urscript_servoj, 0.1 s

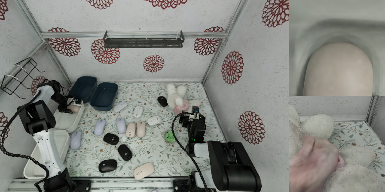R joints -4 86 13 55 7 -2, 361 -346 123, 95 -18 -24, -17 -98 7, 91. L joints 22 145 126 -69 12 111, 475 449 26, 11 -19 -97, -99 0 -12, 67. Camera -59 -62 796, 64 0 -77, -1 -100 0
servoj([-0.0623, 1.4925, 0.2334, 0.9552, 0.1205, -0.0302]) # right
rq_move(0) # right
servoj([0.3765, 2.5337, 2.2034, -1.2080, 0.2050, 1.9370]) # left
rq_move(67) # left

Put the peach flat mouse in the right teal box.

servoj([0.3789, 2.5331, 2.2699, -1.2787, 0.1968, 1.9412]) # left
rq_move(70) # left
